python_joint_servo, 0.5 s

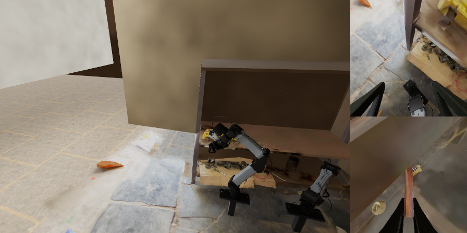R joints -39 153 32 85 -10 11, 307 -430 38, 73 -36 -58, -59 -77 -26, 18. L joints 72 62 92 -91 10 20, 90 393 496, 32 39 -86, 76 -65 -2, 92. Camera -971 384 1232, 87 25 -42, 28 -96 0
right.servo_j([-0.680, 2.673, 0.553, 1.491, -0.180, 0.197])
right.gripper.move(0.018)
left.servo_j([1.250, 1.077, 1.599, -1.590, 0.180, 0.344])
left.gripper.move(0.092)

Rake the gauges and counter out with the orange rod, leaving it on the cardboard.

right.servo_j([-0.875, 2.700, 0.547, 1.488, -0.095, 0.162])
right.gripper.move(0.000)
